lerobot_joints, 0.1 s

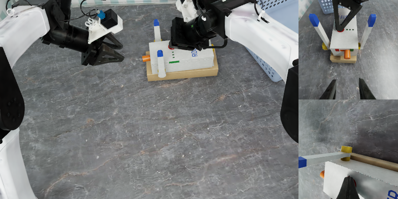R joints 28 138 121 -40 -22 25, 497 24 101, 27 56 -78, 23 -83 -51, 0. L joints -1 126 101 -55 51 77, 453 169 122, 11 -78 -62, -99 -14 0, 35. Camera -1 5 713, 47 11 -88, 6 -99 -9
{"right_j1.pos": 27.8, "right_j2.pos": 137.7, "right_j3.pos": 121.1, "right_j4.pos": -40.4, "right_j5.pos": -22.3, "right_j6.pos": 24.8, "right_grip.pos": 0, "left_j1.pos": -1.4, "left_j2.pos": 125.9, "left_j3.pos": 101.4, "left_j4.pos": -55.3, "left_j5.pos": 50.8, "left_j6.pos": 77.4, "left_grip.pos": 38}

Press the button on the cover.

{"right_j1.pos": 27.4, "right_j2.pos": 137.7, "right_j3.pos": 121.3, "right_j4.pos": -41.6, "right_j5.pos": -22.2, "right_j6.pos": 24.4, "right_grip.pos": 0, "left_j1.pos": -1.0, "left_j2.pos": 125.1, "left_j3.pos": 100.7, "left_j4.pos": -55.7, "left_j5.pos": 50.7, "left_j6.pos": 77.9, "left_grip.pos": 84}
